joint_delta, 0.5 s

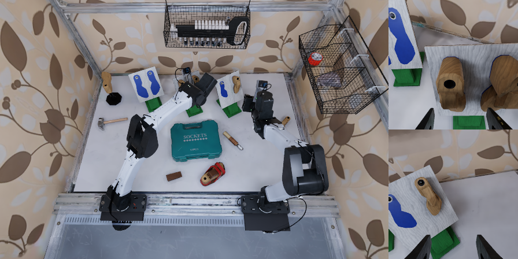R joints 7 88 48 15 5 12, 452 -266 181, 90 3 -43, -4 -99 -15, 52. L joints -42 135 128 -54 -46 -51, 496 33 178, 72 32 -61, 38 -92 -3, 58. Camera -122 -27 947, 47 3 -88, 1 -100 -2

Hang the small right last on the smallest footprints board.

R425493507356527558499 L502488503495486491500
